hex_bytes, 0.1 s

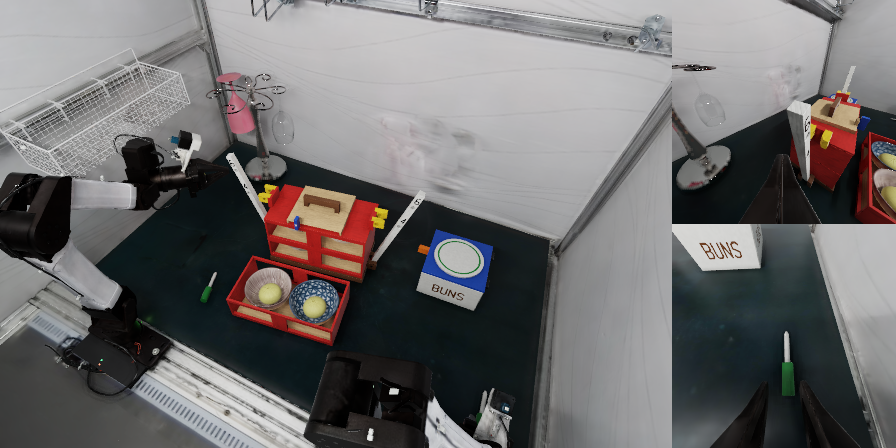R 274 769 191, 33 64 69, 90 0 -43, 36. L -283 586 727, 94 9 32, 32 -1 -95, 0. Camera 817, 0 73 68, 100 0 0

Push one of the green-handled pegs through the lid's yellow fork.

7ED7FF8357FC8027F99B4800800800800800800FFF
